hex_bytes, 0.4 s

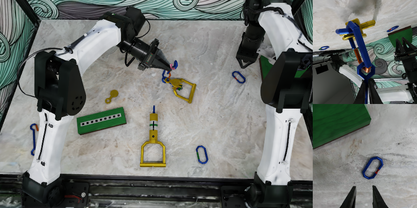R 322 626 460, 14 99 -6, -45 1 -89, 24. L 30 564 397, 84 43 -33, 47 -27 84, 6. Camera 698, -2 91 42, 100 2 0

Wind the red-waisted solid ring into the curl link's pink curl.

7FD805809806806800BCF800800800800800800FFF
